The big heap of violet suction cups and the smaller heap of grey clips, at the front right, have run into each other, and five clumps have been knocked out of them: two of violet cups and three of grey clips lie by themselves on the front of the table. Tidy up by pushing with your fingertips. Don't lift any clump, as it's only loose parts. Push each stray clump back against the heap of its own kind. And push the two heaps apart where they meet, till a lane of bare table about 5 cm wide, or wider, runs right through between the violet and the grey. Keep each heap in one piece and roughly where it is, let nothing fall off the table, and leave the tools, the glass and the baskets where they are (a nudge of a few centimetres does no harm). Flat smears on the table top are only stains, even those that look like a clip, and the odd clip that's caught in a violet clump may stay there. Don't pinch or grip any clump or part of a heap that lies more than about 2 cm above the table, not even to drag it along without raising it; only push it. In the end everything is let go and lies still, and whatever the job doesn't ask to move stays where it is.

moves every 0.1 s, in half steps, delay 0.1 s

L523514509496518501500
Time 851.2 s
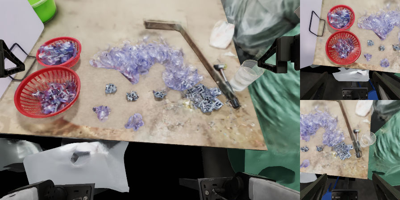C562 R582566309498587549600500505092 L421568300499588547600498506093

L543530517492534500500
L570548529487556501490
L584558538485570501490
L593558542487578503488
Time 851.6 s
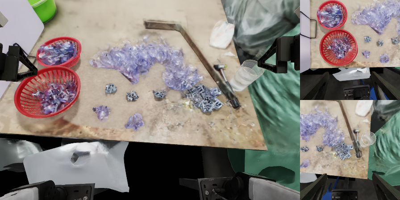C562 R582566309498587549600500505092 L429575303507592540599498486083

L597556543487582503493
L598556541489582506491
L598554541491584506493
L597546543494584507490
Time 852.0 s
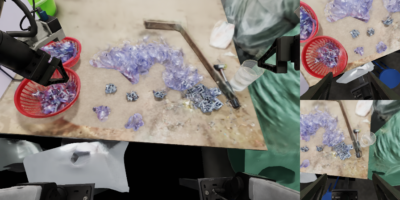C562 R582566309498587549600500505092 L444587309517596522585496448071

L597540547499584506493
L598536549501584506491
L598536549503584507493
L599538547502584509491
